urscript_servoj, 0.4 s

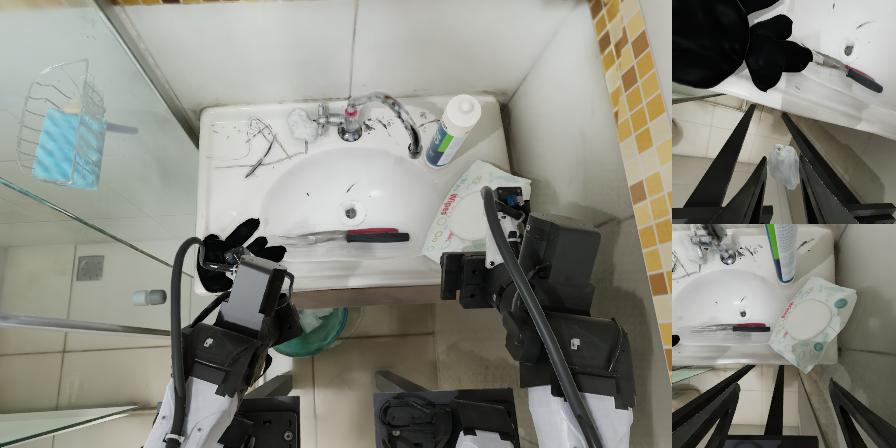R joints -10 56 48 -54 -5 -8, 238 -196 163, 48 1 -88, 0 -100 -1, 90. L joints -20 61 30 -45 3 -39, 179 97 56, 23 -13 -96, 31 -93 20, 31. Camera 136 12 769, 26 -2 -97, -4 -100 1
servoj([-0.1729, 0.9858, 0.8424, -0.9386, -0.0839, -0.1474]) # right
rq_move(5) # right
servoj([-0.3446, 1.0579, 0.5261, -0.7821, 0.0579, -0.6842]) # left
rq_move(170) # left

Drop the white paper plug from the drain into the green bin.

rq_move(6) # right
servoj([-0.3361, 1.0693, 0.5059, -0.7915, 0.0729, -0.6849]) # left
rq_move(186) # left
